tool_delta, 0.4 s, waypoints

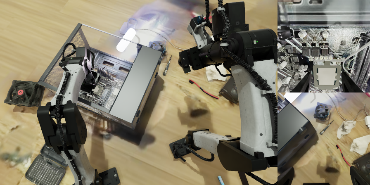R 189 483 305, -16 89 44, 93 -1 36, 94. L -233 749 301, -7 100 4, 37 -1 93, 52. Camera 803, 0 94 34, 100 0 0

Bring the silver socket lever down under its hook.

R500500500 L509504456497503535499
